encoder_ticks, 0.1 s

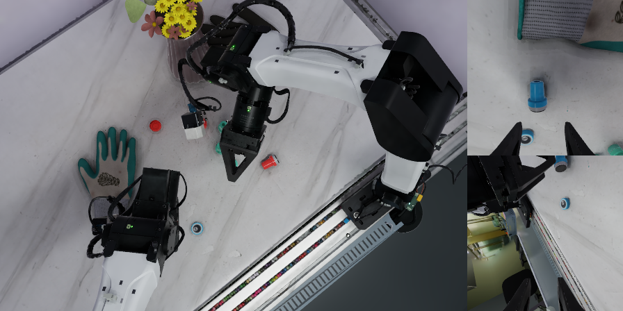R joints 23 113 80 -80 -56 -23, 217 -59 137, -52 69 -51, 25 -45 -86, 30. L joints -43 97 61 -50 -8 -98, 237 110 60, 17 4 -99, 81 -58 11, 46. Camera 151 -5 773, 14 -11 -98, -61 -79 0
2308,3329,2955,1132,1408,1785,30,1558,3156,2745,1484,1955,935,46

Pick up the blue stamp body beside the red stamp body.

2308,3329,2955,1132,1408,1785,30,1558,3157,2743,1483,1954,935,48
